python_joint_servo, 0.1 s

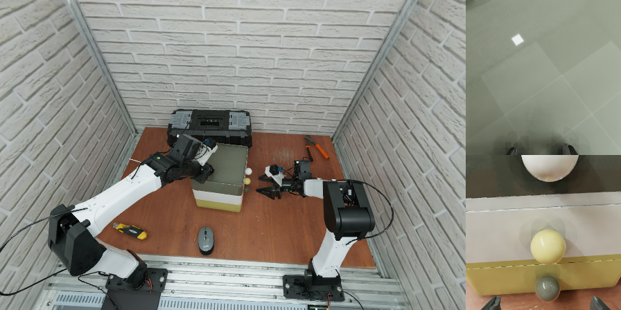R joints 4 106 52 -1 -69 -52, 353 -129 102, 16 94 -29, 99 -17 -2, 55. L joints -33 84 75 -39 2 2, 335 82 223, 54 -38 -75, -58 -82 0, 31. Camera -123 -25 859, 64 2 -77, 4 -100 1
right.servo_j([0.068, 1.848, 0.905, -0.010, -1.200, -0.908])
right.gripper.move(0.055)
left.servo_j([-0.569, 1.466, 1.302, -0.687, 0.028, 0.035])
left.gripper.move(0.031)

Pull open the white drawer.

right.servo_j([0.075, 1.848, 0.903, 0.006, -1.190, -0.895])
right.gripper.move(0.054)
left.servo_j([-0.570, 1.483, 1.294, -0.735, 0.025, 0.035])
left.gripper.move(0.030)
